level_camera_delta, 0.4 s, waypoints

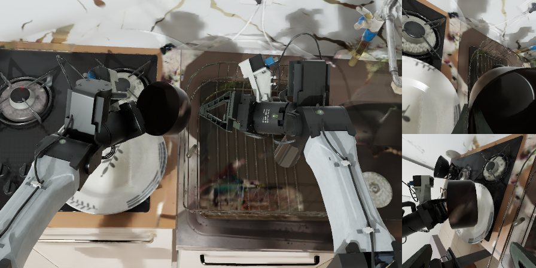R 78 665 398, -81 49 32, 58 76 30, 91. L -77 727 429, 43 61 66, 80 -60 2, 7. Camera 915, 6 88 47, 100 -7 0

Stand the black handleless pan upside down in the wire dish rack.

R494492503501498502501 L511492495501502496493
